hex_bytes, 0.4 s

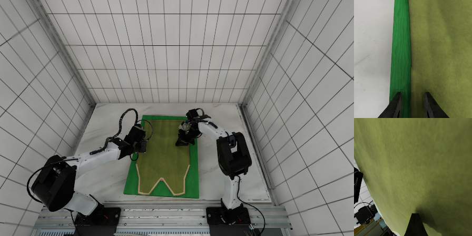R -1 785 446, -63 77 -9, 77 64 -1, 0. L -211 784 444, 3 82 57, 100 0 -5, 31. Camera 886, 0 78 63, 100 0 0

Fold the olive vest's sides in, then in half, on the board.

8078097F580880A812FFF8048038067F27F37ECBC8
